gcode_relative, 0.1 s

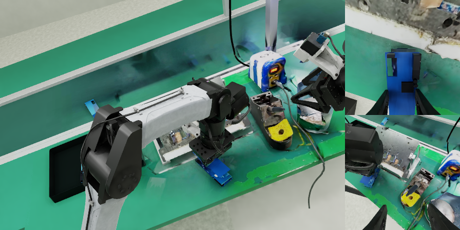R 169 -185 237, 67 47 -58, 57 -82 0, 59. L 209 43 58, 9 13 -99, 34 -94 -9, 38. Camera -216 128 710, 70 -4 -72, -28 -93 -23

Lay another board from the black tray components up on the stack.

T1 G91 G1 X0.0 Y0.0 Z0.0 A0.0 B0.0 C0.0 S59.7
T2 G91 G1 X0.2 Y-0.6 Z-2.1 A0.0 B0.0 C0.0 S27.0
